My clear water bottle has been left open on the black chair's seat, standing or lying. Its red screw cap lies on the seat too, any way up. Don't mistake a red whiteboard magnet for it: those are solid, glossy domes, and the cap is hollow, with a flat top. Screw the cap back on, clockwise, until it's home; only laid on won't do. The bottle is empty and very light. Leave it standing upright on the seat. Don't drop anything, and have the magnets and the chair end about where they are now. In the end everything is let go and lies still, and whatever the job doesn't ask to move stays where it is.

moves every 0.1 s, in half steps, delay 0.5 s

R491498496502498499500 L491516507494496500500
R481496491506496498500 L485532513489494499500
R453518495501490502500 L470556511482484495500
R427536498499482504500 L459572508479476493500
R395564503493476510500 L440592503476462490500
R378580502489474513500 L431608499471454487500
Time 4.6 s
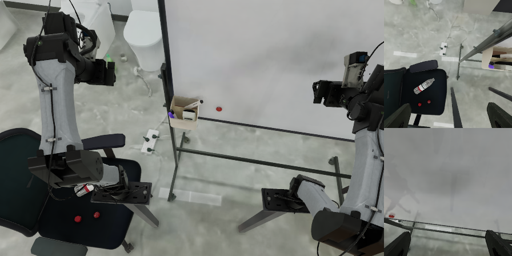C561 R604636364504553585600500496092 L428638367500588548600501497092

R368604504479474514500 L426618494469450486500
R373614505472478512500 L427618494471450487500
R374608497476482509500 L430616489474452489500
R374598488480482510500 L434614486474450489500
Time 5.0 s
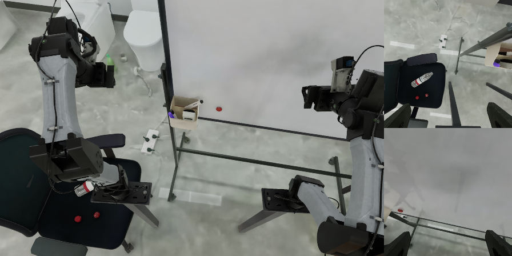C561 R594640362494553585600501507092 L424647368500592539600498503092

R374584480486484510500 L434616481474450489500
R374578476488486510500 L434618479474450489500
R375580471488488508500 L435618477476450490500
R377582469488488508500 L437620474476450490500
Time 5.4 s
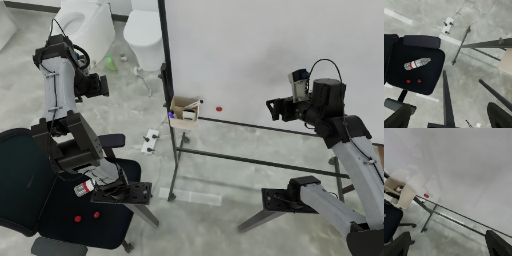C561 R572655362474560576596508527092 L414664368500597524597494525092

R370580467492490509500 L437624468477448492500
R363578464492488509500 L436630466477446492500
R363576464495490510500 L439628461479446491500
R368572467495492512500 L443626460479446493500
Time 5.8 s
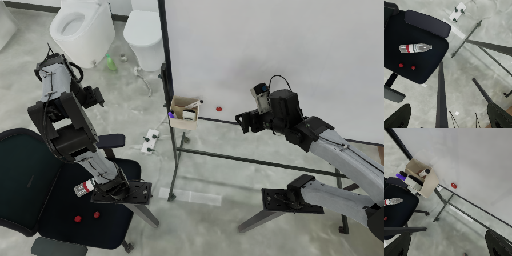C561 R544673358458566562588515544092 L402686367503600509585493551092

R369572471498494513500 L441620463482448497500
R366570476500494515500 L437618468485448498500
R357562487504494520500 L440620463487448498500
R352558492505494524500 L441622463487446499500
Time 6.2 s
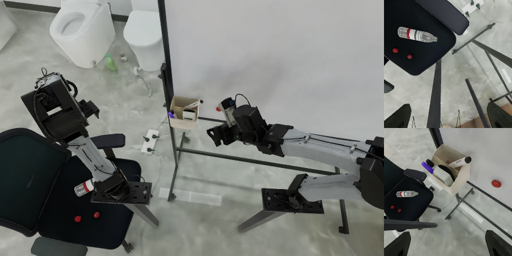C561 R522684352447565554581520554092 L393704364507600500571495570092

R353564494507492525500 L438620466490446503500
R353570494508492527500 L438620466491446505500
R351580495509490531500 L437628460491444505500
R349586495510490535500 L437634454491442505500
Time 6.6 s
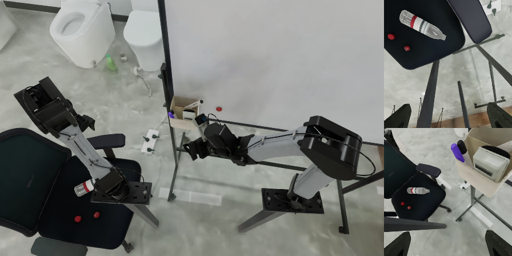C561 R497701345438562547574527562092 L383728359512599493548500588092

R359590493510488537500 L440636451491442507500
R368590490510488537500 L444634449492442509500
R384584486511486538500 L448630450495444510500
R393576483513486540500 L451626452495446512500
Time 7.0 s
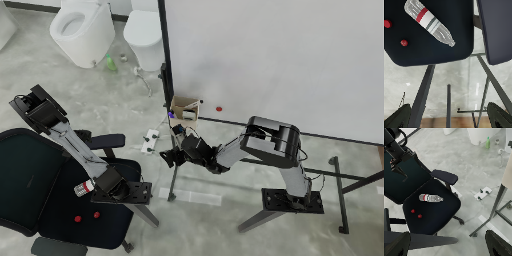C561 R475712343428552545566533567092 L376747354515599492526504596092

R410568478513486538500 L457618450497448511500
R424562474514484535500 L459612451497450511500
R440550471514484534500 L464602454497454511500
R452542472513486532500 L466596456497456511500
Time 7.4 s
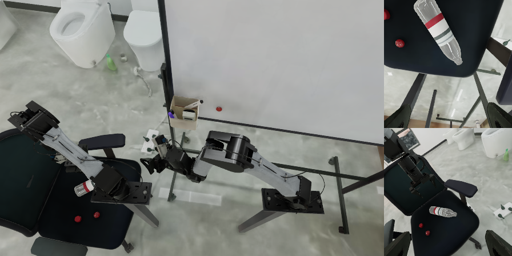C561 R452729343416533544555540573092 L368771347515599493498507600092

R467534472512488526500 L472588460497462511500
R477526471510488520500 L477584465499466511500
R484502480509492516500 L481562476498476507500
R485480490506494513500 L484544488497484505500
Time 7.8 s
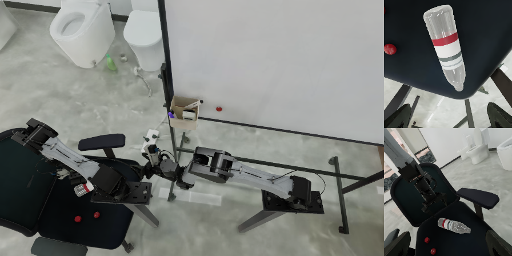C561 R436742342409511540541546579092 L361792340511599497472506596092

R485466498505498511500 L479518500499492504500
R486462502505498509500 L478504502500494506500
R488468501505498509500 L484500501499496504500
R490470501504498507500 L493502496
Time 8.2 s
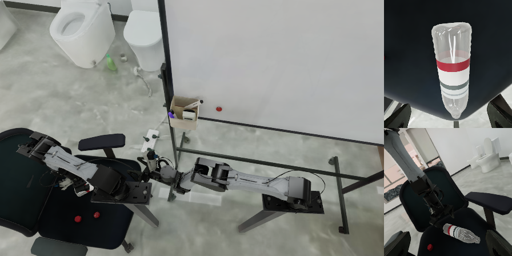C561 R430751339407496535529546584092 L357809334506600499453504588092

R489470499504498507500 L491502496
R489472499504498507500 L493502496
R489472499502498508500 L491502496
R490472501502500508500 L493502496
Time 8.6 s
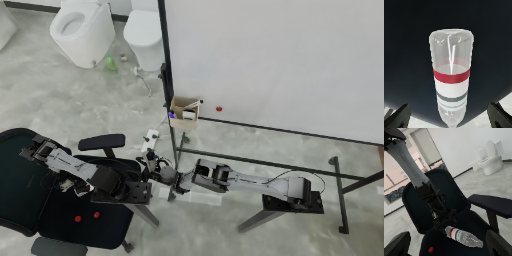C561 R429750339406493534528546584092 L355812334504600500450502586092

R490474501502500508500 L493502496
R492478502502500506500 L498502494
R496486499 L500504494
R500494500 L503504495
R500494500 L503504495
R498496499
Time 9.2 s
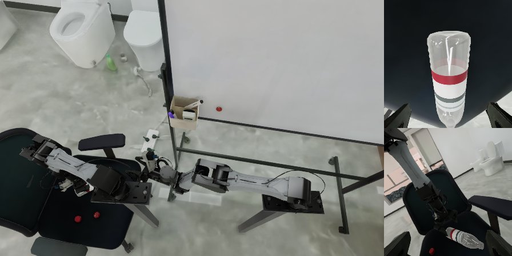C561 R429749339406492534527546585092 L355812335504600500449502586092

hold
hold
hold
hold
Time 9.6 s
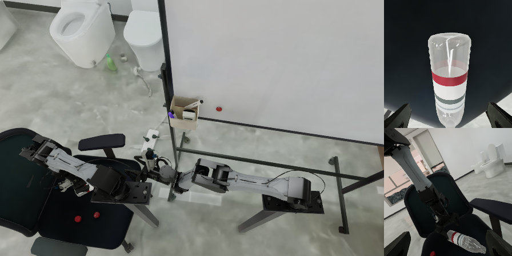C561 R428746339407490534526546585092 L354812334503600499449502586092

L502502499
L502504499499500498500
L497516497
L489526497
L488542495498500501500
L490552495
L495556495
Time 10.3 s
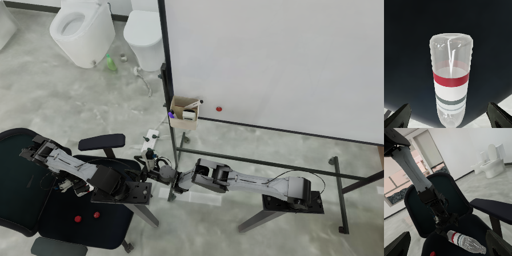C561 R428746339407490534526546585092 L354812334503600499448502586092

L496556495
L497548497
L498540499
L496524501
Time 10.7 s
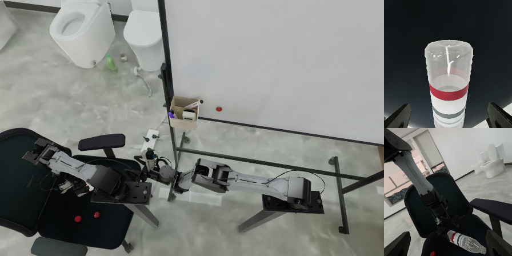C561 R428746339407490534526546585092 L352818334503600499447502585092

L496512501
L492502502
L491500505501502504500
L492498502
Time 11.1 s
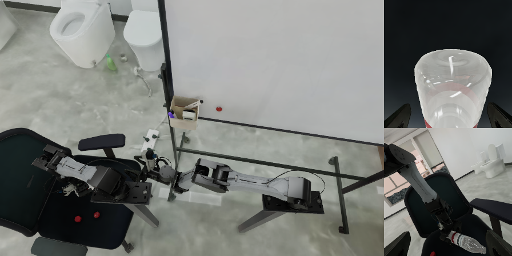C561 R428746339407490534526546585092 L352827333504600498447503585092

hold
L500500500500502500495
L500500500500504500495
L498500501501504502491
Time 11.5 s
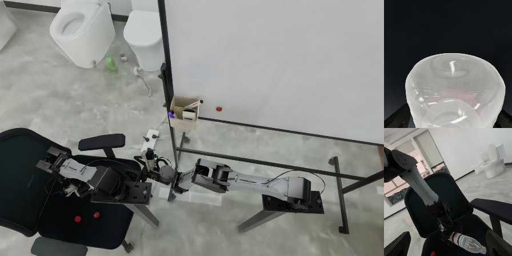C561 R428746339407490534526546585092 L352830333503600498447503585092

L498500501501502502491
L500500500500502500491
L504500499499502498491
L504500499499502498491
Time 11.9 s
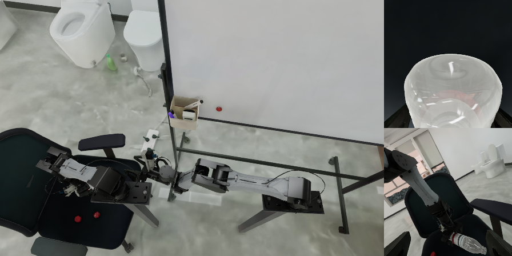C561 R428746339407489534526546585092 L352830333503600498447503585091

L504500499500500500491
L502500499500500500491
L504500499499500498491
L498498501500500500491
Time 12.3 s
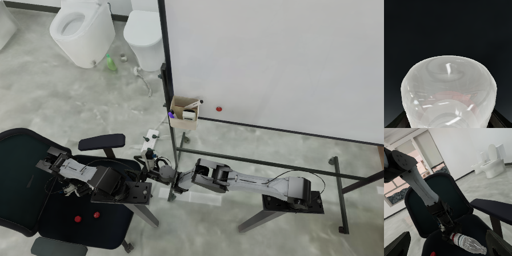C561 R428746339407489534526546585092 L351830333502600499448502585077

L496498501500500500491
L496498501500500500491
L496498501501500502491
L494498502501500502495
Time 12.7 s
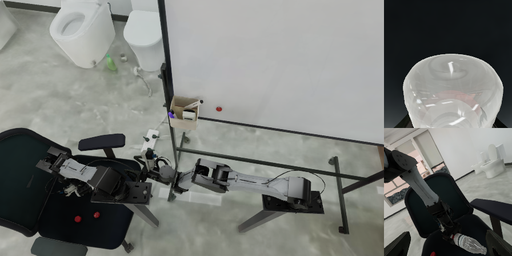C561 R428746339407489534526546585092 L352830333503600498448503585063

L498498501500500500495
L470472513502500506495
L440446523506500513506
L453422524506500507500
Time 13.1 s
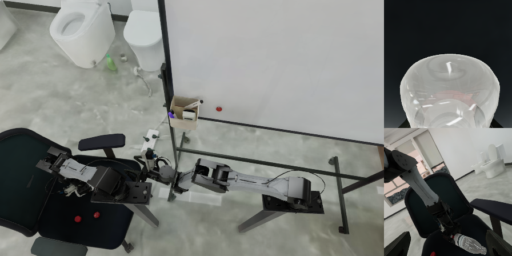C561 R428746339407489534526546585092 L352830333503600498448503585058

L456400527508500506500
L479386527510500493500
L507386525513500480500
L548388524519498457500
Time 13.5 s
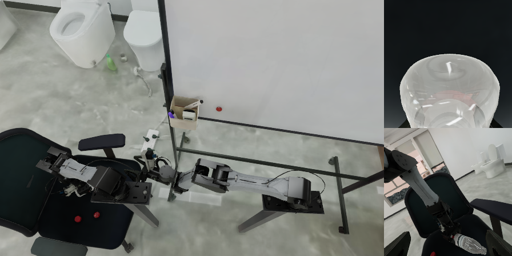C561 R428746339407489534526546585092 L352830333503600498448503585058

L576392524523498443500
L590392530527496436500
L593388536531494435500
L623394531531488427500
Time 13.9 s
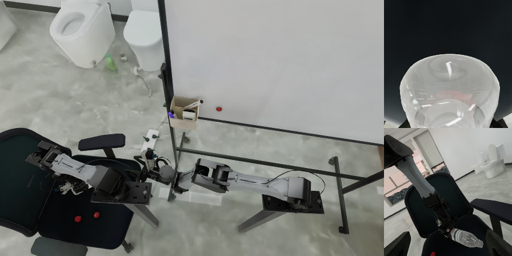C561 R428746339407489534526546585092 L352818333507600498448506585058

L650402524528484417500
L646398529527484419500
L631396535528484423500
L626396535524482424500
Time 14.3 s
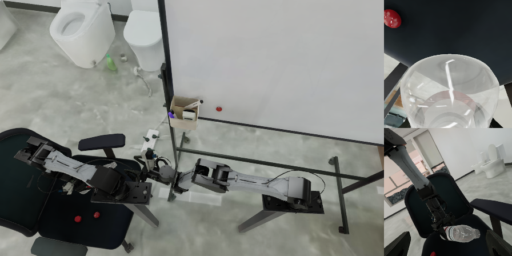C561 R428746339407489534526546585092 L370801332544590501452523585058

L621398532522480425500
L604414530518482439500
L589430529517484451500
L559454525515488473500
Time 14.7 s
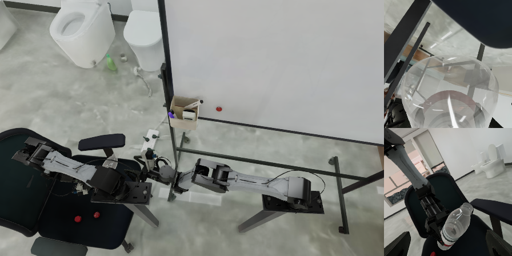C561 R428746339407489534526546585092 L392783332580559510462537585059

L537472521511492488500
L530488510506494492500
L528498504502494493500
L518502505501494496500
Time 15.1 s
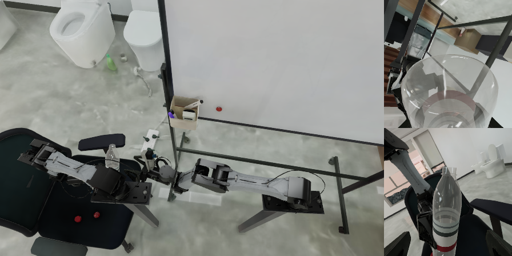C561 R428746339407489534526546585092 L410766334596522519472545585059

L516502506498496494500
L515500508498496494500
L513500509499496496500
L511498509499494496500
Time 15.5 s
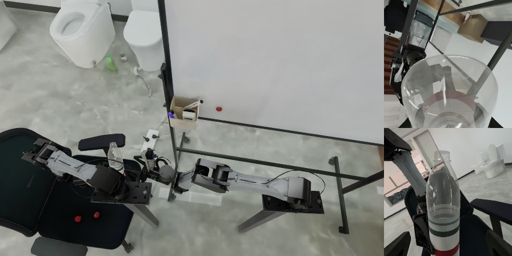C561 R428746339407489534526546585092 L416762334597513522474543587059

L509498510499494496500
L510498507
L507500504
L507500502
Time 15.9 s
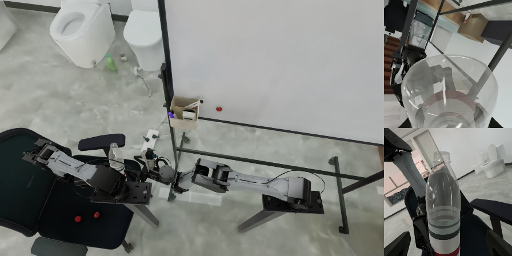C561 R428746339407489534526546585092 L417762334597513522475543587059

hold
hold
hold
hold
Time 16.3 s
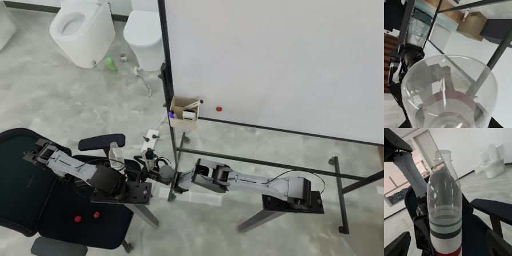C561 R428746339407489534526546585092 L418762335596511524473543586059

L523506491496502493500
L545512483494502485500
L559510479493504483500
L559504481494504487500
